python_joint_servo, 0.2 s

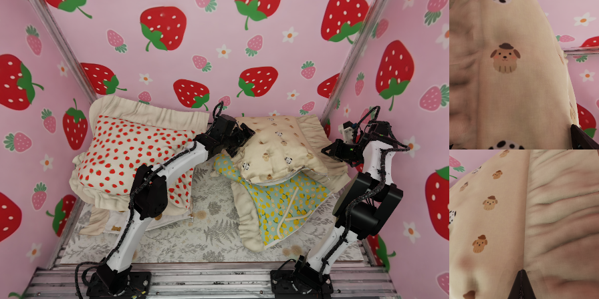R joints -34 108 96 -58 -45 -14, 414 -444 202, 60 44 -67, -1 -83 -56, 0. L joints -40 139 127 -22 9 -72, 496 -142 177, 53 -65 -54, 17 -55 82, 94. Camera -123 -48 876, 63 0 -78, -1 -100 0
right.servo_j([-0.586, 1.884, 1.676, -1.014, -0.778, -0.246])
right.gripper.move(0.000)
left.servo_j([-0.694, 2.421, 2.210, -0.378, 0.164, -1.250])
left.gripper.move(0.094)

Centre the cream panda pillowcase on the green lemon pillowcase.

right.servo_j([-0.543, 1.969, 1.694, -0.792, -0.869, 0.124])
